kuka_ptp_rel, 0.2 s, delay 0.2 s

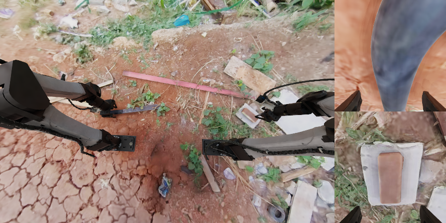R joints -54 113 67 -42 -6 -102, 215 -566 112, 10 3 -99, 74 -67 5, 69. L joints 28 113 43 -31 3 -70, 195 386 40, -15 -14 -98, 98 13 -17, 71. Camera 65 11 683, 23 1 -97, 4 -100 0

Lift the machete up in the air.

R: GRIP(70.4)
L: PTP_REL {A1 -0.03, A2 0.61, A3 0.01, A4 0.57, A5 0.01, A6 -0.03}
L: GRIP(72.1)
